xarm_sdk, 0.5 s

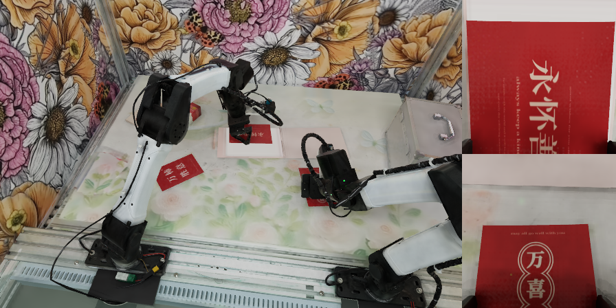R 281 -187 14, 66 9 -75, 14 -99 0, 89. L 437 47 56, 4 -32 -95, -99 -13 0, 89. Camera -246 20 723, 65 7 -76, 11 -99 0
right.set_servo_cartesian([281.2, -187.3, 13.5, -179.8, -41.7, 7.7])
right.set_gripper_position(796)
left.set_servo_cartesian([436.5, 46.9, 55.7, -179.8, -18.8, -82.7])
left.set_gripper_position(793)

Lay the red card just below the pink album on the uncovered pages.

right.set_gripper_position(746)
left.set_servo_cartesian([434.9, 47.7, 45.3, -180.8, -19.8, -82.8])
left.set_gripper_position(748)
